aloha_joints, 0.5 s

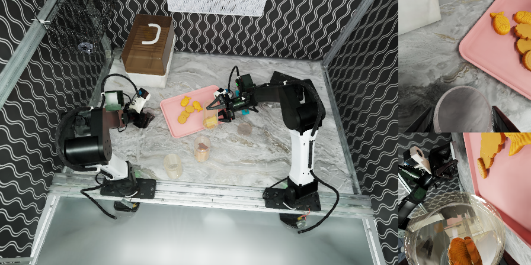R joints 27 126 76 -21 -77 34, 315 14 90, -33 92 -21, -16 -27 -95, 64. L joints 18 83 28 2 31 32, 318 290 47, 61 -37 -70, -50 -87 2, 64. Camera -199 42 856, 48 2 -88, 7 -100 2
[0.312, 1.453, 0.483, 0.042, 0.535, 0.560, 0.69, 0.469, 2.196, 1.333, -0.374, -1.340, 0.586, 0.68]

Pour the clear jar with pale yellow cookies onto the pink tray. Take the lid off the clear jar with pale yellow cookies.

[0.369, 1.577, 0.391, 0.258, 0.600, 0.622, 1.00, 0.465, 2.235, 1.477, -0.459, -1.373, 1.102, 0.50]
